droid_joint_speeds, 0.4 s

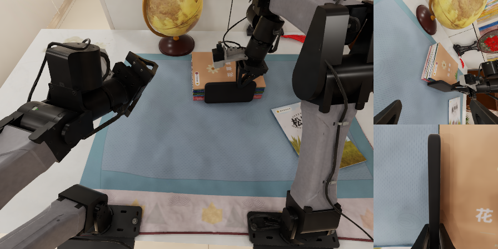R joints 8 128 115 -85 -14 -87, 390 -131 77, -19 23 -95, 98 8 -18, 13. L joints -16 48 34 -14 8 -61, 292 129 186, 80 -36 -48, 22 -57 79, 91. Camera -43 0 545, 51 5 -86, 5 -100 -3

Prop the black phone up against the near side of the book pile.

[0.00, -0.01, -0.02, 0.01, 0.00, -0.01, 0.73, 0.00, 0.00, 0.00, 0.00, 0.00, 0.00, 0.00]
